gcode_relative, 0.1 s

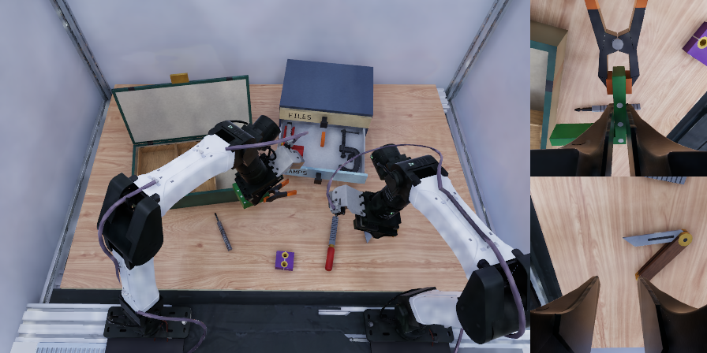R 201 -230 128, 1 28 -96, 100 -3 0, 36. L 274 54 131, 6 -30 -95, -89 -45 9, 10. Camera -176 13 974, 52 2 -85, 1 -100 -1

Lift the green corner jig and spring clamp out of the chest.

T1 G91 G1 X0.4 Y-0.8 Z0.6 A0.5 B0.0 C1.1 S36.2
T2 G91 G1 X-5.8 Y-1.4 Z-23.0 A-0.4 B0.1 C-2.0 S0.0
